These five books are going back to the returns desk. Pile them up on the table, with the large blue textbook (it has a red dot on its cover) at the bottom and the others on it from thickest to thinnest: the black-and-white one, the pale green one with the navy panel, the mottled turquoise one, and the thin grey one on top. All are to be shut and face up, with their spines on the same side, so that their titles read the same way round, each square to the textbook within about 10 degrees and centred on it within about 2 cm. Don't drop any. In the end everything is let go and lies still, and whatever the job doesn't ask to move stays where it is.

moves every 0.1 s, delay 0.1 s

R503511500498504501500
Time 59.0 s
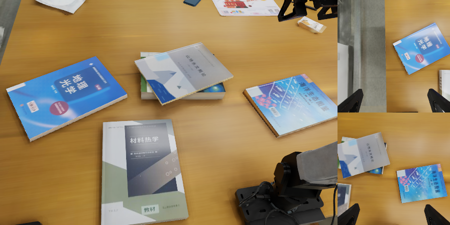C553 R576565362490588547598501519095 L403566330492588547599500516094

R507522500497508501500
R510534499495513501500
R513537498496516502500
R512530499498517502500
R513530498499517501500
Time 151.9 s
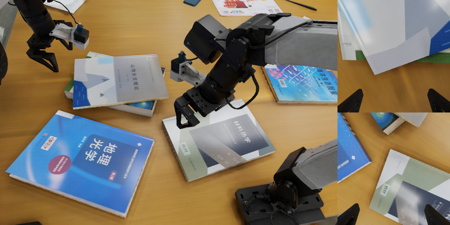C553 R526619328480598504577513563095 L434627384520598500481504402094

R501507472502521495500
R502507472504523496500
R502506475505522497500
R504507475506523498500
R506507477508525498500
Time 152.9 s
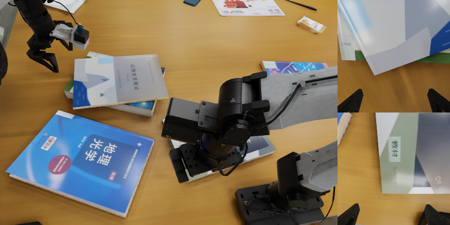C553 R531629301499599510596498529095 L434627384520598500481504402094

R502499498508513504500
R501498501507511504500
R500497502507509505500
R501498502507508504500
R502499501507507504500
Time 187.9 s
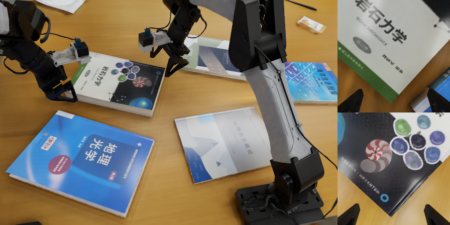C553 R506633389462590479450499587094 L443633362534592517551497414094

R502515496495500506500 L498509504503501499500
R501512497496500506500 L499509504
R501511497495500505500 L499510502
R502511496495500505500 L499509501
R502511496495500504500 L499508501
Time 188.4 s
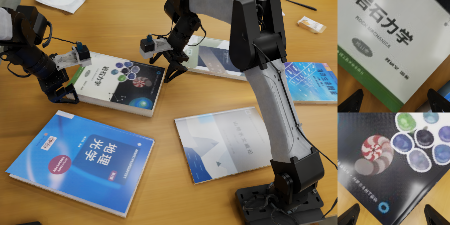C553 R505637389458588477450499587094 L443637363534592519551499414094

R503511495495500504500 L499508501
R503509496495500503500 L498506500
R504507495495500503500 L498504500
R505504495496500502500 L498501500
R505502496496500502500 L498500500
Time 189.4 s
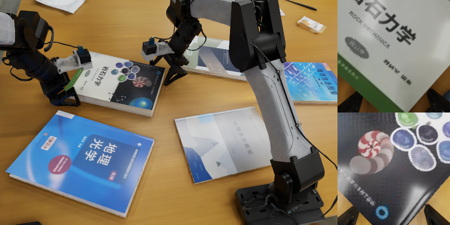C553 R506640389455585475450499587094 L444639363535592519550499413094

R501501496
R500500497
hold
hold
hold
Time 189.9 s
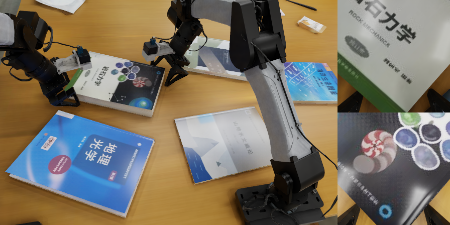C553 R506640388455585473450501587094 L443639363535592519550499413094

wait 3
R494500498 L505499507
R487500495 L510499513500498500500
R479490493500499502500 L519491516501500498500
R471479492501499505500 L526484517501501496500
R475479495502499505500 L523485511501502497500
R481482497501499505500 L515491506
R483483497502499505500 L512494505
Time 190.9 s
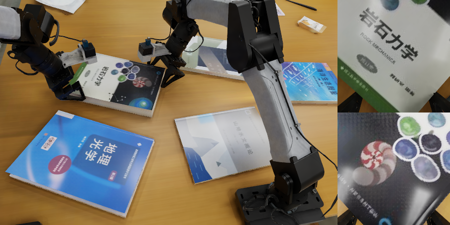C553 R503640386455585473451502587094 L447637366536591520550499413094

R483483497502498505500 L512495505
R484484497502498505500 L512495505
R484484497502498505500 L512494505
R480490496502498506500 L516499505501502496500
R477496496502498508500 L519504505502503494500
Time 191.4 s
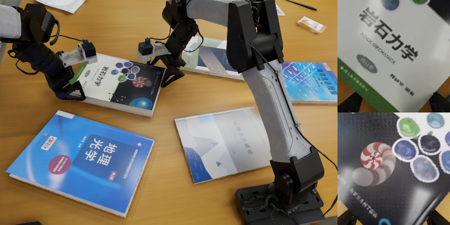C553 R503640386455585473451502587094 L447637366535592519550498414094

R476494490498499512500 L526500507505506491500
R475491484495500517500 L532496510506509489500
R475488478491500521500 L538493512508511487500
R473486474487501524500 L544489514509514485500
R477486472487502525500 L546489513509516485500
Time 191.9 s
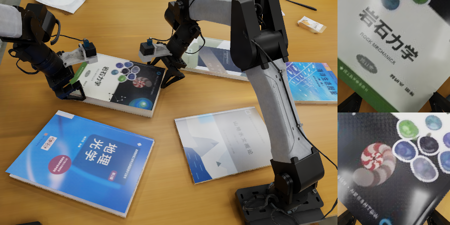C553 R503640385449582473453500588095 L447637367535592518550498413095

R480485470487503525500 L547490512509518485500
R482485469488504525500 L548490510508519485500
R483485470488504524500 L548491509508519485500
R484485471489504524500 L549491508507519485500
R485485472490504524500 L550492507506520485500
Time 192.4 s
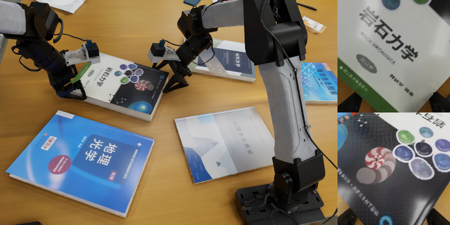C553 R506640381434570473462499592095 L449637367537592515542498409095

R486485472491504524500 L550492506506520486500
R487486473492504524500 L551493505505520486500
R489487474492504524500 L549494504505519487500
R490488475492504525500 L548495504504519489500
R489490484495502522500 L542499498501515492500
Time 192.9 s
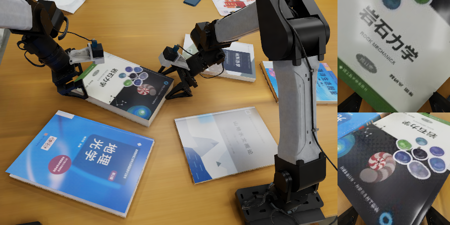C553 R509640375420556478473499596095 L451637369537593510531498405095

R488491493499500519500 L536504493498512494500
R484484497501497517500 L536499495501510492500
R482478497501496517500 L538495498502510490500
R481468497502496519500 L540486501504510488500
R479458498502495522500 L541478503506510487500
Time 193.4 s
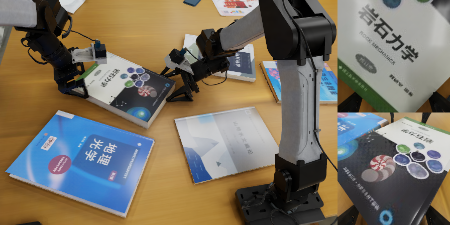C553 R509640374416550479476499597095 L451637369534594508529498404095

R480453498502495522500 L542472503506510487500
R480447497502495521500 L542467503506510486500
R480442497502495521500 L541461503506510486500
R480437498503495521500 L541457504507510486500
R480439500504495521500 L541460505508510485500
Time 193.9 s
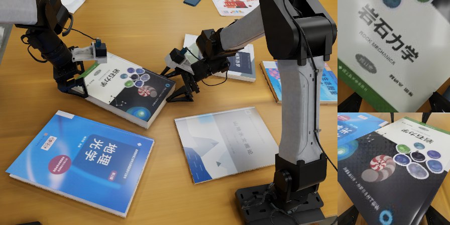C553 R509638372416549478476502597095 L451634368533594505529495404095

R480442501505495521500 L541464506509510485500
R479446503506495521500 L541467507510510485500
R479448503506495521500 L541468507510510485500
R479448504507495521500 L540468507510509485500
R479448504507496522500 L541467507510509485500
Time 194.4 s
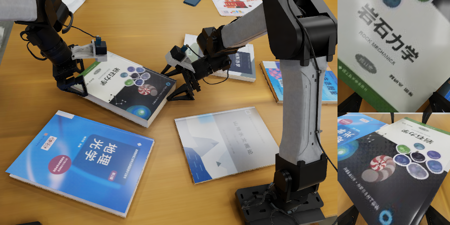C553 R509637372416549477476503597095 L451633368533594504529494404095

R479448504507496522500 L540467507510509485500
R479448503507495521500 L540467507510509485500
R479436504508495522500 L542460506511510485500
R479424506510495522500 L544453505511510485500
R479425506510496523500 L544454505511510485500
R479431506509496522500 L544455507512510484500
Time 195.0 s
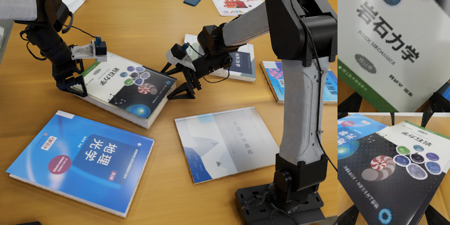C553 R509632372415548478475500597095 L451632367533594504529494404095

R479434505507496521500 L544452506512510484500
R480434504506496521500 L544448505511510484500
R477438494504495520500 L541452496510510484500
R475443484503494519500 L538457487509509484500
R471448474503493519500 L535462475509508483500
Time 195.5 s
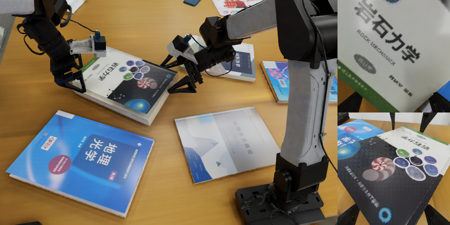C553 R509626372415548479474497597095 L451628367532595505529495404095

R468455464502492519500 L532467465508508482500
R467459460502492518500 L529471460507507482500
R466460461503492519500 L528473461508506481500
R466459464505492519500 L529474463509506480500
R465459466506492519500 L530474463509506480500
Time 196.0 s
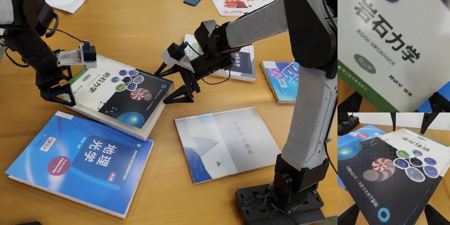C553 R505624358415547475470497595095 L447626351532595506531496405095

R465462463505491518500 L529476460507506480500
R465465461505490517500 L529478457506506479500
R464466460505490517500 L530480454504506479500
R464466460507490517500 L531481453504506478500
R464465461508491517500 L531482452503506478500
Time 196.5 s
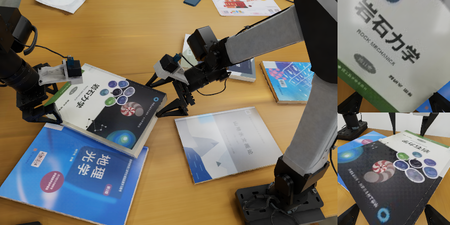C553 R499623343416545471467498594095 L442625335531594511534500406095

R463462465511491518500 L530483452503506477500
R463458468511492520500 L526485455503504478500
R462457469510493520500 L524488457503504479500
R462455471510493521500 L524489457503504479500
R462453473510493522500 L524490458503503479500
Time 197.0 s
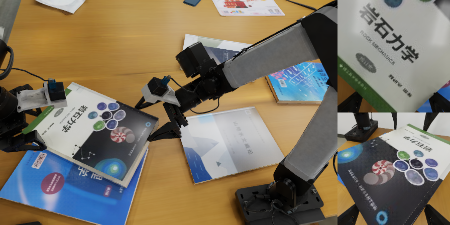C553 R494625327418548468463499593095 L438625317531594512538499407095

R463460480509494522500 L526495465503504479500
R465468486509495521500 L528500472503504479500
R467472497509496522500 L532508483502505478500
R467474505510496523500 L534511490501506477500
R468470510511497524500 L535508494501506477500
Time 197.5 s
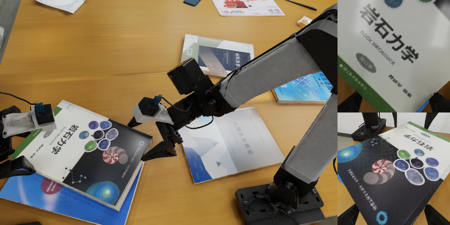C553 R492630318420549465461502592095 L436629308531595512539499408095

R467468511512496525500 L536508494501505477500
R466465512514496526500 L535507494502505477500
R467467513514496525500 L536508493501505477500
R468470513514497523500 L536506492500505477500
R469473513514497521500 L536505492500504478500
